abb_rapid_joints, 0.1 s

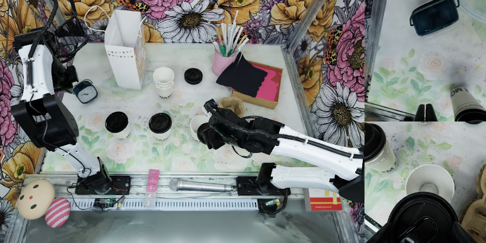R joints 64 57 50 -49 17 27, 157 -91 174, 49 35 -80, 54 -84 -3, 67. L joints 21 99 98 -85 0 -1, 304 421 200, 8 3 -100, 37 -93 0, 5. Camera -183 24 889, 46 -2 -89, 0 -100 2
T_ROB_R: MoveAbsJ [64.3,57.1,49.6,-48.8,17.0,26.5], vmax, fine, tool0;
T_ROB_R: g_MoveTo 67.2;
T_ROB_L: MoveAbsJ [21.0,98.5,98.1,-84.9,-0.1,-0.7], vmax, fine, tool0;
T_ROB_L: g_MoveTo 4.6;

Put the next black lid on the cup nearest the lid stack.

T_ROB_R: MoveAbsJ [64.2,56.3,48.7,-49.0,21.0,27.6], vmax, fine, tool0;
T_ROB_R: g_MoveTo 65.7;
T_ROB_L: g_MoveTo 4.8;
